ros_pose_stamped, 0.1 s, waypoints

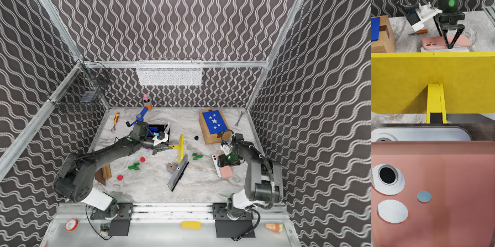R 246 -301 34, 6 20 -98, 19 -96 -19, 75. L 282 15 183, 0 -94 -34, -100 2 -5, 14. Camera -105 -61 883, 62 0 -79, 0 -100 1
right_pose: {position: {x: 0.2459, y: -0.3005, z: 0.0344}, orientation: {x: -0.990, y: -0.092, z: -0.040, w: 0.100}}
right_gripper: {position: 0.0747}
left_pose: {position: {x: 0.2821, y: 0.0147, z: 0.1835}, orientation: {x: 0.562, y: -0.593, z: 0.418, w: 0.397}}
left_gripper: {position: 0.0139}

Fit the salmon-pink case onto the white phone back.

right_pose: {position: {x: 0.2418, y: -0.2971, z: 0.0288}, orientation: {x: -0.988, y: -0.093, z: -0.043, w: 0.111}}
right_gripper: {position: 0.0639}
left_pose: {position: {x: 0.2771, y: 0.0128, z: 0.1953}, orientation: {x: 0.567, y: -0.625, z: 0.396, w: 0.362}}
left_gripper: {position: 0.0000}
